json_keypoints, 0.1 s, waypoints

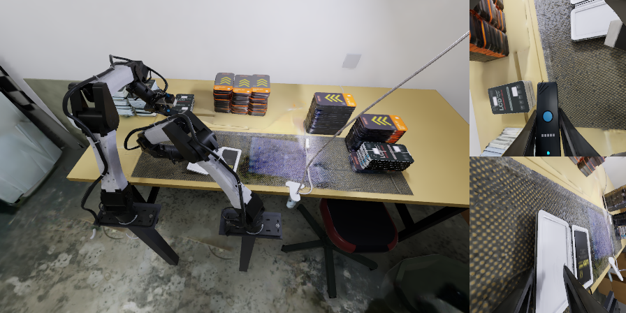R 288 35 36, 50 -56 -66, -13 -80 58, 41. L 447 177 142, 21 -45 -87, -93 17 -31, 31. Camera -277 -185 737, 63 5 -78, 7 -100 0
{"right": {"points": [227.5, 101.8, 115.8, 291.4, 59.4, 18.5, 283.7, 10.4, 53.9]}, "left": {"points": [421.5, 231.4, 245.7, 423.2, 181.2, 133.8, 470.3, 172.7, 149.7]}}

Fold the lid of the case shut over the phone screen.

{"right": {"points": [226.6, 70.1, 167.8, 288.9, 40.0, 65.3, 281.4, -12.5, 93.7]}, "left": {"points": [421.3, 231.8, 244.8, 426.2, 180.7, 134.1, 467.4, 173.5, 148.1]}}
